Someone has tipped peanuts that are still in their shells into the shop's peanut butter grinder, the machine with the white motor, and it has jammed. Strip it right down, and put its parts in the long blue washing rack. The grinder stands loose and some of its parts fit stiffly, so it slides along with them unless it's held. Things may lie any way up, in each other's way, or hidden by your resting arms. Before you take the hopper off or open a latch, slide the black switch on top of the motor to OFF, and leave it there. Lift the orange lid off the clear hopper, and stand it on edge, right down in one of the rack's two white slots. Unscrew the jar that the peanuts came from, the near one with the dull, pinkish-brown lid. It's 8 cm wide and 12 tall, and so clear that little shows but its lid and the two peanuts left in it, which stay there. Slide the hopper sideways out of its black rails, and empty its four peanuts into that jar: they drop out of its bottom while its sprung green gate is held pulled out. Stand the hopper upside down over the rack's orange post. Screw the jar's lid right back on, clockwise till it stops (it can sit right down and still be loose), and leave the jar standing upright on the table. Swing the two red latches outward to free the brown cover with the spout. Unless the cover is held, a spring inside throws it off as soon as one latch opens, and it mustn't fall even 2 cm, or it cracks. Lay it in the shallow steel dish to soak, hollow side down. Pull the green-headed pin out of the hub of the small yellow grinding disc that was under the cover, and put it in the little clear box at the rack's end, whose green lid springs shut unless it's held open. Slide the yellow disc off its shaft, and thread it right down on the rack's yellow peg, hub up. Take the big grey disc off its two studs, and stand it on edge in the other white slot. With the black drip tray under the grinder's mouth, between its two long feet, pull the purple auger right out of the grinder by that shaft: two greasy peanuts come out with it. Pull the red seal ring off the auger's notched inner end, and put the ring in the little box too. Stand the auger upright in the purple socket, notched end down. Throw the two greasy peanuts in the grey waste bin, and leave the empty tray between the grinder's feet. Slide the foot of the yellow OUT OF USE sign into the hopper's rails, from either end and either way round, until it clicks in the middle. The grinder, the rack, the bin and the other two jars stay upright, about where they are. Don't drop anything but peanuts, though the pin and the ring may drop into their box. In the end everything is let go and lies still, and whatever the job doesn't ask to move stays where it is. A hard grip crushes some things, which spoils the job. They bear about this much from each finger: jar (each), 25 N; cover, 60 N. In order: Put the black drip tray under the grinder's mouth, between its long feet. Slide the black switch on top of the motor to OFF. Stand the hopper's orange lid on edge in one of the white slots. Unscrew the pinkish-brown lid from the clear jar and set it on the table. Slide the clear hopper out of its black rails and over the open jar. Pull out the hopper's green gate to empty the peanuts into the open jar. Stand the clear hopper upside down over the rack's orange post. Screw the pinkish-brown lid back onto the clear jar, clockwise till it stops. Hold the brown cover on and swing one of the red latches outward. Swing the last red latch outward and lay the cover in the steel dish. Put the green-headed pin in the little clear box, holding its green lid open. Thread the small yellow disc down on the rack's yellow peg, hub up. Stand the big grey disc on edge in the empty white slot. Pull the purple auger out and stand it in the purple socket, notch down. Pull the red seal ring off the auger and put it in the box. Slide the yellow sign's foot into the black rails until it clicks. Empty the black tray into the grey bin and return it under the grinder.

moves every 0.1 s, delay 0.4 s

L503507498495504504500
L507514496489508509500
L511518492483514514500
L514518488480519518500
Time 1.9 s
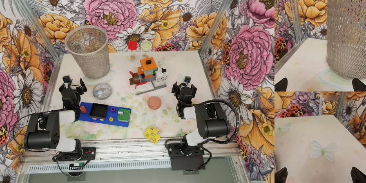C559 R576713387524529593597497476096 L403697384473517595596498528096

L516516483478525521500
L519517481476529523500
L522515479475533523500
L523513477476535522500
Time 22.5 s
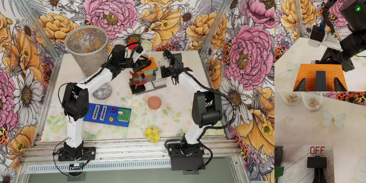C559 R544702407479571567596502529000 L517672400593524529530500405042

R500498502
R500498502
R500498501
R500498501
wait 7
L500501499500500501492
L500501499500500501492
L499501499500500501484
L499501499500500500484
L499500499500500500484
L499501499499500500486
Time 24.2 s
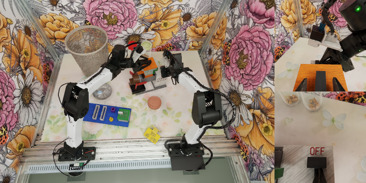C559 R544702407479571567596502529000 L517672400593524529530500405037

L499501499500500500489
L499501499500500500490
L499501499500500501494
L499501499499500501495
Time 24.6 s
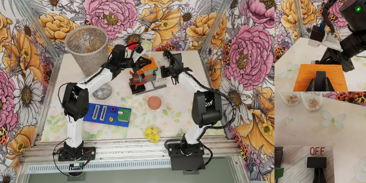C559 R544702407479571567596502529000 L517672400593524529530500405016

R503497492499501501500 L498497498497501502495
R506496483 L498493496495501504490
R511494472495506503500 L484486489494501508490
R515494461492509504500 L471480483494501511490
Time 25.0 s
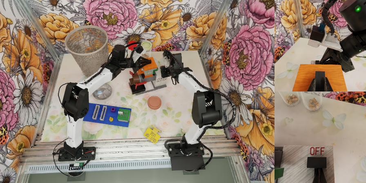C559 R544702407479571567596502529000 L517672400593524529530500405014

R516502457486513506500 L449480470495500516490
R516513456481515507500 L432480460495498520490
R515522457478517508500 L421490455497496525490
R514525458477517508500 L418500454498495530490
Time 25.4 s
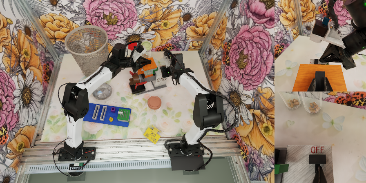C559 R545698405478568570596503527000 L517671399592528528530499405014

R512523458477518508500 L420518455499495535490
R510520458477518509500 L422533455499496540490
R507518458477519510500 L425544455499499543490
R505514459477519510500 L427545455500502545490
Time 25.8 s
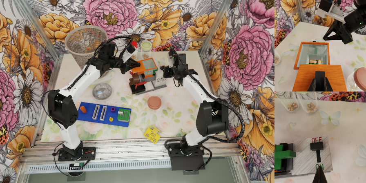C559 R546694398480570568598513515000 L499666388584546529533500406014

R503510460478520510500 L431543457500506545490
R501508460478520510500 L434540458499509544490
R501508459477521510540 L438537460498513543490
R501509458476522510540 L441535461496515542490
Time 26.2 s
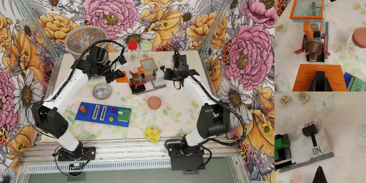C559 R548696391483578560597524496000 L478674375561574530534510407014

R500509457476522509540 L445533463494517540490
R498511456475523509540 L448531465493517538490
R497511454473524509540 L454530469492517534490
R497511453472526508529 L460528472492516530490
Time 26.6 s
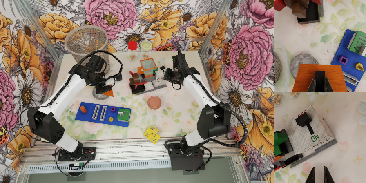C559 R546695386484584553591533475027 L461688363527593523520518404014

R495511451471528507513 L468527478493513524490
R494514449469529505505 L474529483493511519490
R492514445468531502500 L483527489495507513490
R491513443467533499500 L490526495497504508490
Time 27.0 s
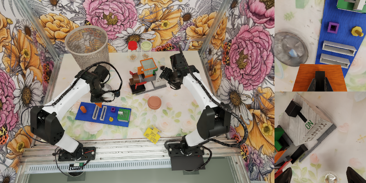C559 R543693379484589543577538449090 L448702352493599512495511401014

R488511441468533496500 L495520498498502504490
R488511440469534493500 L496515498498501503490
R489512444472530491500 L497507498
R491513449475527489500 L496503497498501502490
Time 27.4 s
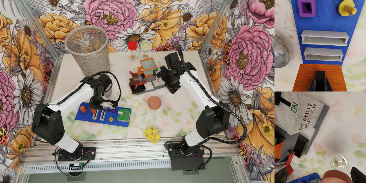C559 R538692372485594531561533428095 L443711347480598506487503401014

R495514458480523490500 L496500497498501502490
R499514464483520490500 L496499496498501502490
R506515469485514490500 L496499496498501502490
R510516473486510490500 L496499496498501503490
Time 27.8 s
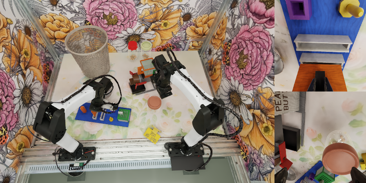C559 R526693361490598515537517409095 L442716346478597506486503401014

R514514476488506490500 L496499496498500502490
R517512478488503490500 L496499496498500502490
R518511478489502490500 L497499496
R519511478489501490500 L497499497
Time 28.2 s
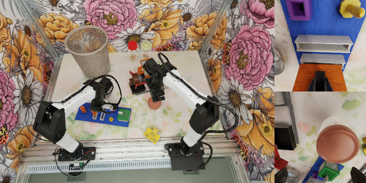C559 R520695358492599511524512404095 L442716347478597506485503401014

R519511479489501490500 L498499499
R519511478489500490500 L499500500
R518511479489500491500
R516509480490500492500
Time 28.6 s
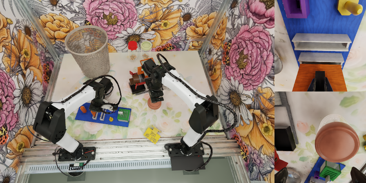C559 R520695358492599510521511403095 L441716346477597505485501401014

R512505484492500494500
R509502488494500496500
R506500492496500497500
R503500495
